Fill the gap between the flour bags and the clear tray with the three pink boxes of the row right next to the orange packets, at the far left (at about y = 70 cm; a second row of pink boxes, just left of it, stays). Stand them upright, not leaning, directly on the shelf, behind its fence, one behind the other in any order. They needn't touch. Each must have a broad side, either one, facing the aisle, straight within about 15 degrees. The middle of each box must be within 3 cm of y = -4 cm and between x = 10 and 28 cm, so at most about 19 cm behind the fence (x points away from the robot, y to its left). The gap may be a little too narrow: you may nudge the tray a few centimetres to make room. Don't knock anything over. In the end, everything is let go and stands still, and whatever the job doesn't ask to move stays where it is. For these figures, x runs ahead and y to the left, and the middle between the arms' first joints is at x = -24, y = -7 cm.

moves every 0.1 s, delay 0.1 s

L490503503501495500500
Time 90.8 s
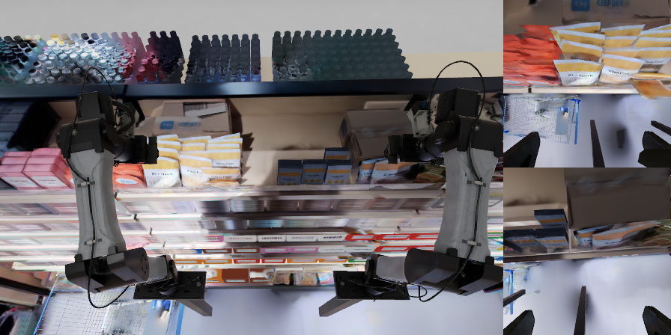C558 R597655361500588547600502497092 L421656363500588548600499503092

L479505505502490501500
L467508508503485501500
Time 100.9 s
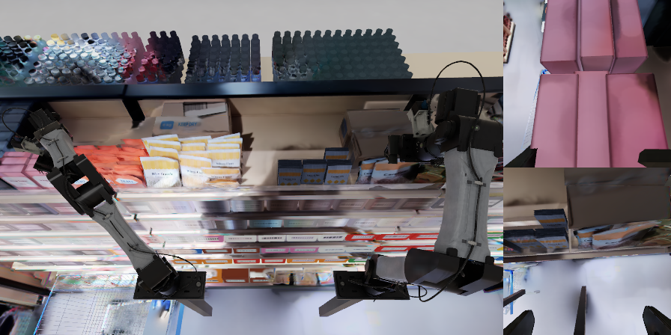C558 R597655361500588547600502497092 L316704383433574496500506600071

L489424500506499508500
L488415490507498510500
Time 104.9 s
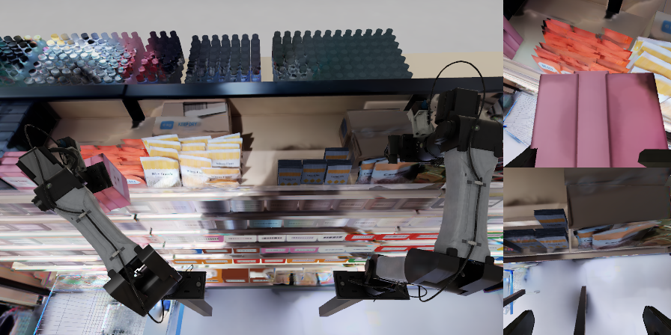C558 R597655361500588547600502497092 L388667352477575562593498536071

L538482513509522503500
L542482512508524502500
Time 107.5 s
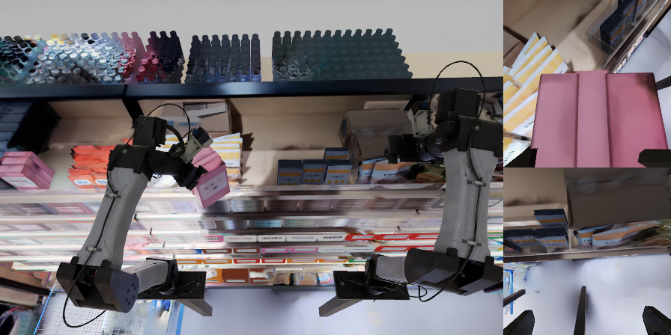C558 R597655361500588547600502497092 L465669360553576538562496421071

L542472511509520493500
L544472510508521492500
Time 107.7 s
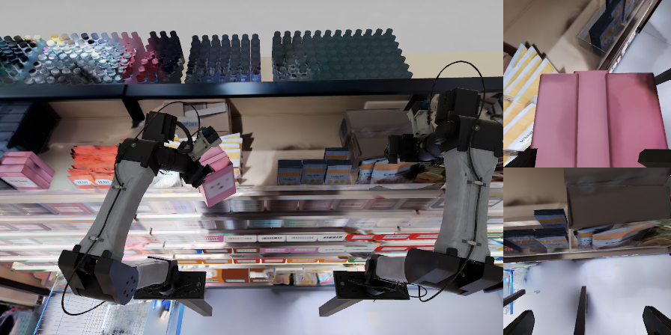C558 R597655361500588547600502497092 L471669360556576532554496416071

L547471510509522492500
L544472508508520492500
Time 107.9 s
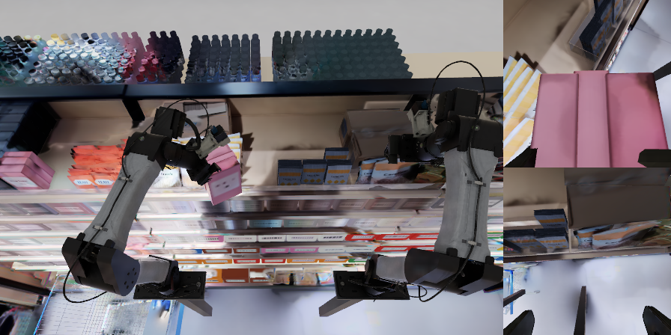C558 R597655361500588547600502497092 L476669362559576528546497411071

L543475513507520492500
L542475520507521491500
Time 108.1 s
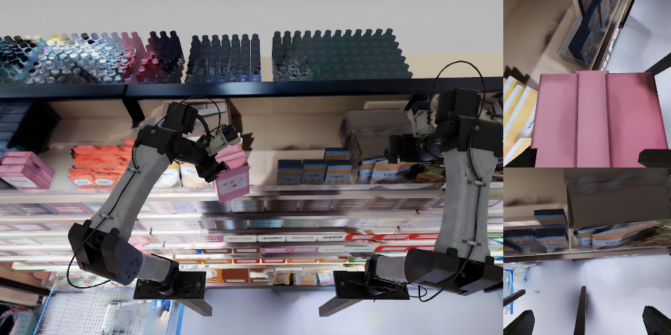C558 R597655361500588547600502497092 L482669362561576522537497407071

L540476522507520491500
L534479527506518491500
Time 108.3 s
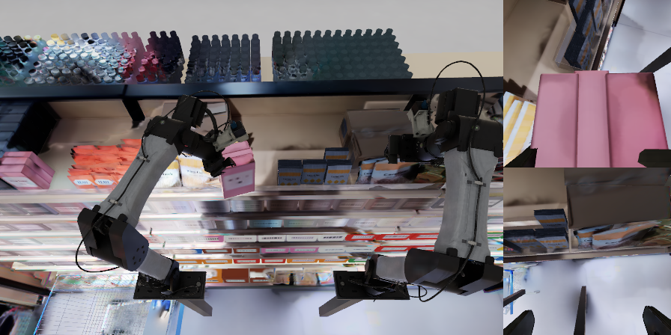C558 R597655361500588547600502497092 L487669366563576517529497404071

L530478532506516491500
L528478538507515490500
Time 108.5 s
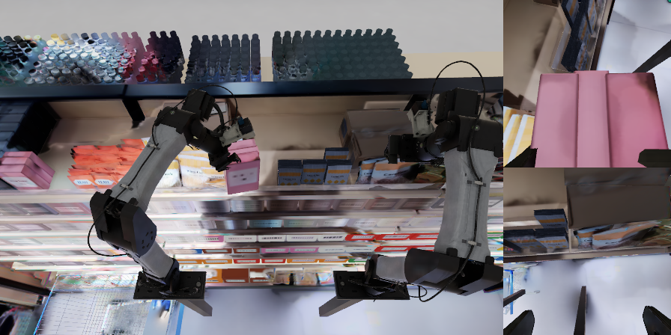C558 R597655361500588547600502497092 L491670370563577511523495403071

L523478529507512490500
L521478524507511489500
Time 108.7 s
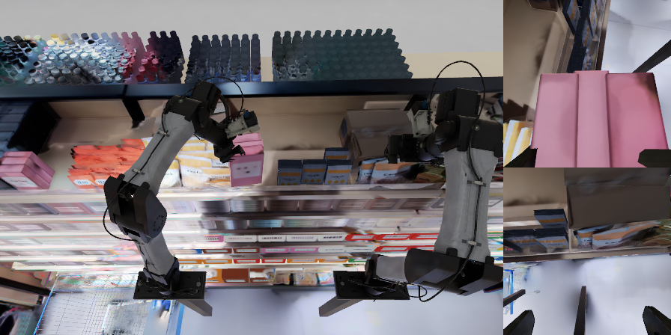C558 R597655361500588547600502497092 L494671376564577507517496402071

L519476521506510489500
L519475521506509489500
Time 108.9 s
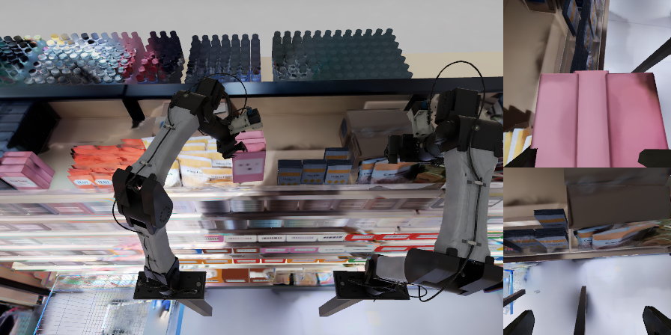C558 R597655361500588547600502497092 L495672379564577505513496401071

L517478519505508490500
L515478516505507490500
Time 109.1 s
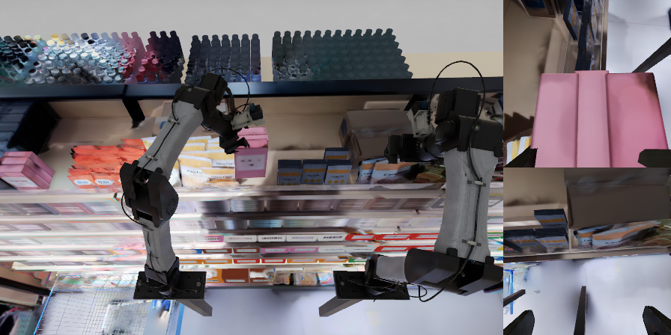C558 R597655361500588547600502497092 L497672382565576503509496401071

L514478514505506490500
L513477512505505489500
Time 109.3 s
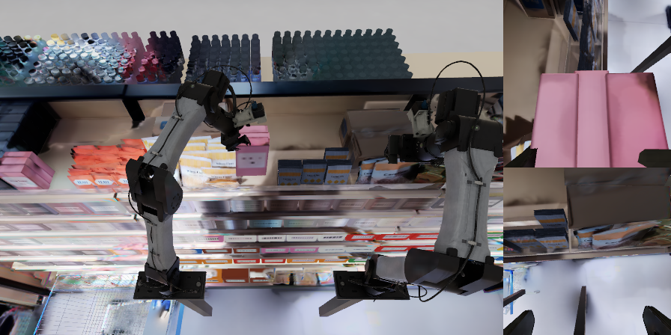C558 R597655361500588547600502497092 L498672384564576501507496400071

L512477511505505489500
L512478511504505489500
